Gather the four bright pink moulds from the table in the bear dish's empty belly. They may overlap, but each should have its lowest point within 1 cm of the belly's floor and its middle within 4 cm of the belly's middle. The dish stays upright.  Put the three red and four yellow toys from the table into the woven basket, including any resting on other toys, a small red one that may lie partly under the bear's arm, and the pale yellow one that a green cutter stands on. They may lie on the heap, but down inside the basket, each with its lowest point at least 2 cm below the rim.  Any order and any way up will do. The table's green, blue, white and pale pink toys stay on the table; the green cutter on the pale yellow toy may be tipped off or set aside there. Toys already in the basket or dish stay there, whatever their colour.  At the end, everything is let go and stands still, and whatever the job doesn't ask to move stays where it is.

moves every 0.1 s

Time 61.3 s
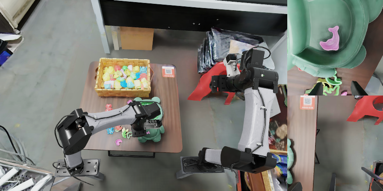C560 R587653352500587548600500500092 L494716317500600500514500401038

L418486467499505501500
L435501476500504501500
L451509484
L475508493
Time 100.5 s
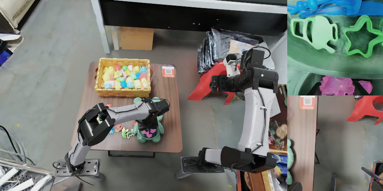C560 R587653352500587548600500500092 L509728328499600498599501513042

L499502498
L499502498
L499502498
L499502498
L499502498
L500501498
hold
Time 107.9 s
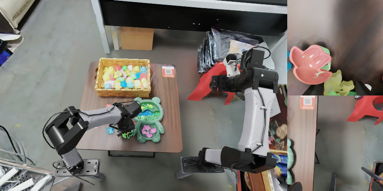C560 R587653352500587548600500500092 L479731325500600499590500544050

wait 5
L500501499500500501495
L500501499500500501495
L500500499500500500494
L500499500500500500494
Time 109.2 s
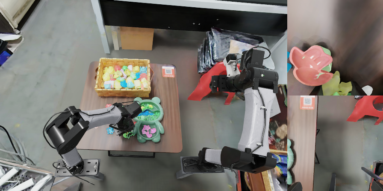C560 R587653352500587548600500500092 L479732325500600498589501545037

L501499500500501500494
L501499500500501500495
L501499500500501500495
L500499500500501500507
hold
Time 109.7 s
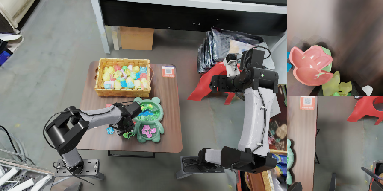C560 R587653352500587548600500500092 L479732325500600498589501545036

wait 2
L501496500505500501500
L502492501510500502500
L502487505520500503500
L502482508529499503500
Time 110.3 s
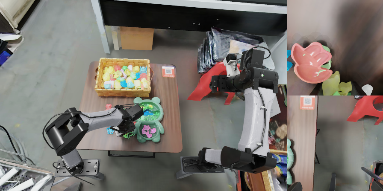C560 R587653352500587548600500500092 L479731324496600507590501543036

L501480514536498502500
L502479522539497502500
L501479528534496500500
L501478530527496498500
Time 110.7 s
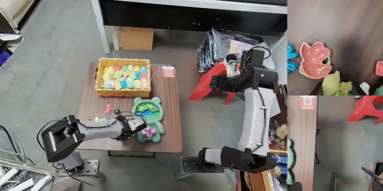C560 R587653352500587548600500500092 L479728327490593536592494539036

L501472524518496496500
L503467516513497496500
L504454520508499496500
L504442526506501497500
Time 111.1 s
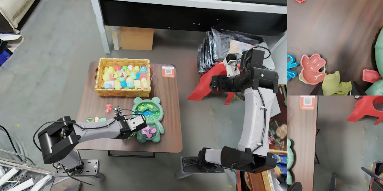C560 R587653352500587548600500500092 L479722332491589544591489540036

L503438544504507497500
L499442557501512500500
L497453564499517502500
L501461565497522503500
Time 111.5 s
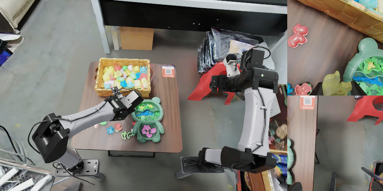C560 R587653352500587548600500500092 L479704352496587549592484536036

L505473565496525504500
L507479566495527504500
L509482568496527503500
L511481569497527501500
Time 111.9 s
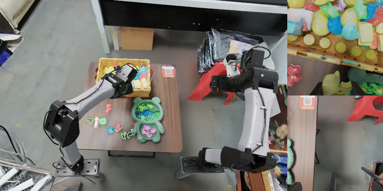C560 R587653352500587548600500500092 L478698376501589545598489519036

L511486570498527500500
L510491569498527500500
L509505567498526500500
L509516564498526500500
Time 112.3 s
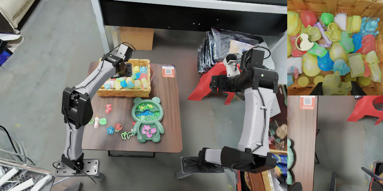C560 R587653352500587548600500500092 L479698402509589544600490499036

L508534546498522500500
L508546531498518499500
L508545513499513498500
L512537512503510496500
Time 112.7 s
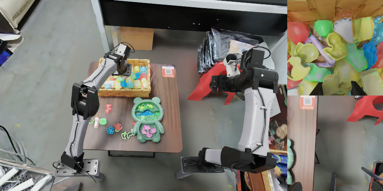C560 R587653352500587548600500500092 L478713410511592537599494487036

L512524511505507495500
L512512514506505495500
L512501515507503494500
L510499513506503495500
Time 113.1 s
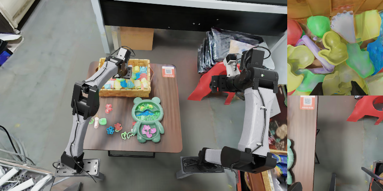C560 R587653352500587548600500500092 L479718410512592538598493484036

L509500509504503495500
L508499508503503496500
L508499508503503496500
L508499507503503496500
L508499507503502496500
L508499507503502496500
L508499507503502496500
L508499507503502496500
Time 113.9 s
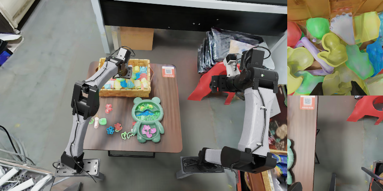C560 R587653352500587548600500500092 L479718411513591538598493484036

L507499507503502496500
L507500506502502496500
L504501504501502497500
L503502503
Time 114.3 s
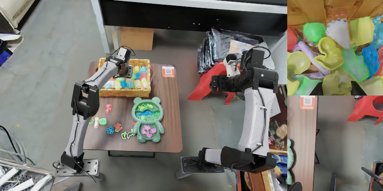C560 R587653352500587548600500500092 L480717412516590540598491483036

L502502503
L502502503
L501502503
L501501503
L501501503
L501501503
L501501503
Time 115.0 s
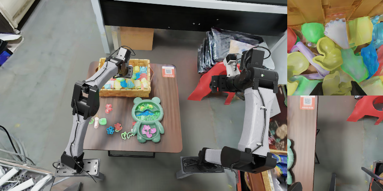C560 R587653352500587548600500500092 L481718412516590540598490482036

L501501503
L500501503
L500501503
L500501503
L500500503
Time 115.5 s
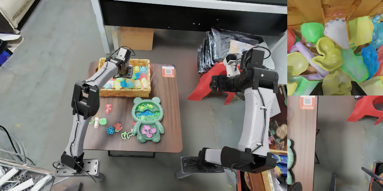C560 R587653352500587548600500500092 L481718412516590539598490482036

L500500503
L500500503501500500522
L500500503501500500522
L500500503501500500513
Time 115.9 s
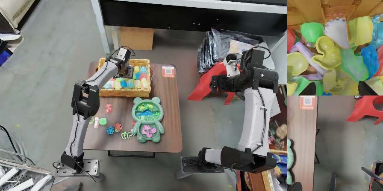C560 R587653352500587548600500500092 L481718412516590539598490482057

L500500503
L500500503
L500499502
L500490502
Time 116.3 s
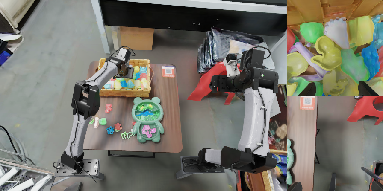C560 R587653352500587548600500500092 L481719412516590539598490482057

L500482502
L499462496500501500500
L498445489499502501500
L493447462495506505500
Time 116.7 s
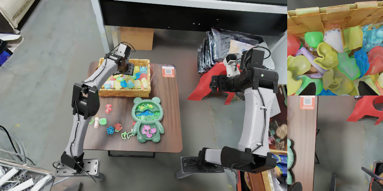C560 R587653352500587548600500500092 L481710413517589541598490481057

L488453437491510509500
L484466414488513512500
L486466406489516511500
L489473404490517510500
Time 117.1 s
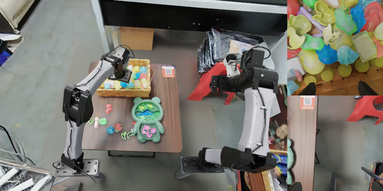C560 R587653352500587548600500500092 L477705391512595528595496470057

L487482407490517510500
L485492410489517510500
L483497410489517510500
L483501411489517510500
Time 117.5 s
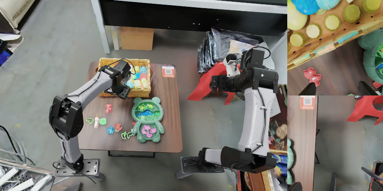C560 R587653352500587548600500500092 L475706364507599514589500454057

L483503411489516509500
L483508418490515508500
L483513424490514507500
L485518443492510505500
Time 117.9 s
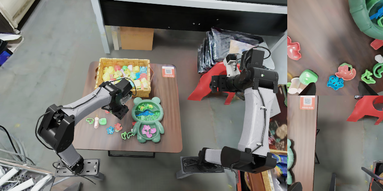C560 R587653352500587548600500500092 L471713339500600502581501441057

L490520460495507502500
L495513479499504500500
L500505490501502498500
L503496495502502497500
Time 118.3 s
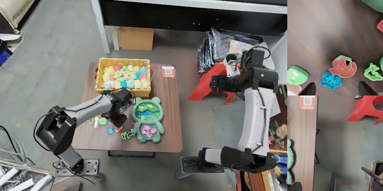C560 R587653352500587548600500500092 L469720333497600498578501438057

L501493495501501498500
L499493492
L498493491
L498493491
L497493491
L497492491
L497493491
L497493491
L497493490
L497493491
L497493491
L497493490
L497493490
L497493491
L497493490
L497493490
L497493490
L497493490
L497493490
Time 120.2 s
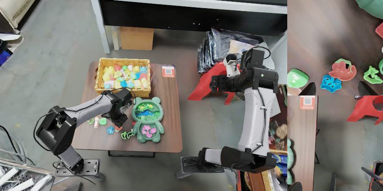C560 R587653352500587548600500500092 L469720334498600500578501438057

L498492491
L498493493
L497496494
L496498494
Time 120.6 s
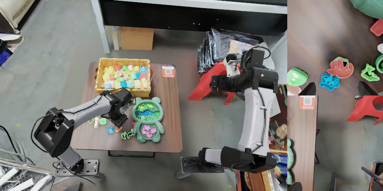C560 R587653352500587548600500500092 L470719333500600501578501437057

L496498494
L496502493
L497507493
L498513492
L500517494
L502518497
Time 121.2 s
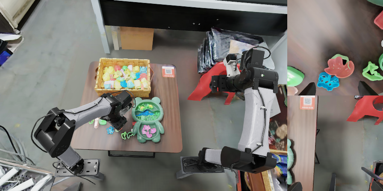C560 R587653352500587548600500500092 L469722331498600499577501436057

L503517500
L504515502
L503514502
L502512501
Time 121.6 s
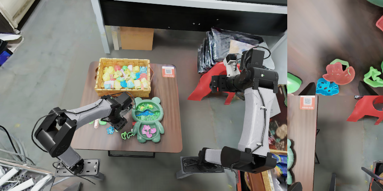C560 R587653352500587548600500500092 L469724331499600500577501436057

L501510499
L501508499
L501508499
L500508499
L500508499
L500508498
L500508498
L500508498
L500508498
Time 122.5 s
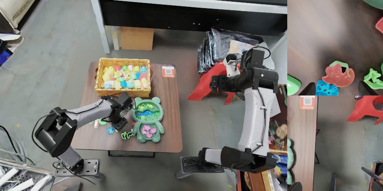C560 R587653352500587548600500500092 L470725331500600501577501436057

L499508498
L499506499
L499503499
L500502500
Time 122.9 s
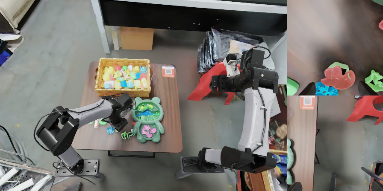C560 R587653352500587548600500500092 L469726331499600499577501436057

hold
hold
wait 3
L500506500
L500511500
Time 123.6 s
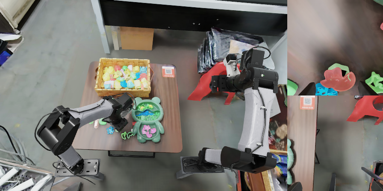C560 R587653352500587548600500500092 L469727331498600499578501437057

L500513500
L500511501
L502505502
L502502502
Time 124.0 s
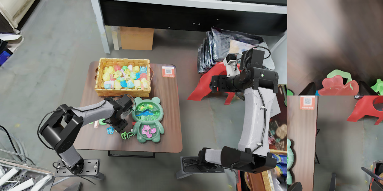C560 R587653352500587548600500500092 L469731330498600499578501437057

hold
hold
L500500500500501500495
L500500500500501500495
